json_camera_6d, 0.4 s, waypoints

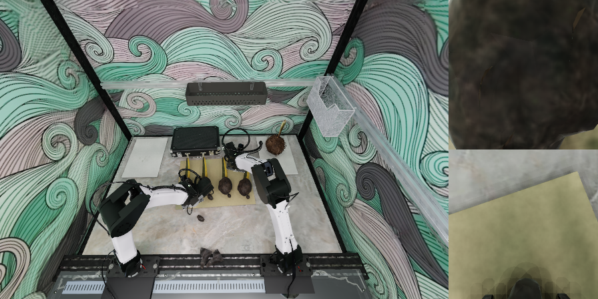R 78 94 1053, 15 17 97, 97 18 -18, 37. L -171 244 929, -23 20 95, 90 -33 29, 37. Camera 880, -1 -65 -76
{"right": {"position": [0.078, 0.094, 1.053], "rotation": [0.205, -0.969, 0.134, 0.967, 0.180, -0.178], "gripper": 0.037}, "left": {"position": [-0.171, 0.244, 0.929], "rotation": [-0.375, -0.921, 0.108, 0.899, -0.333, 0.286], "gripper": 0.037}}

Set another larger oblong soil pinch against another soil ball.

{"right": {"position": [0.078, 0.095, 1.053], "rotation": [0.207, -0.969, 0.134, 0.968, 0.182, -0.173], "gripper": 0.020}, "left": {"position": [-0.171, 0.242, 0.928], "rotation": [-0.378, -0.920, 0.107, 0.899, -0.337, 0.281], "gripper": 0.038}}
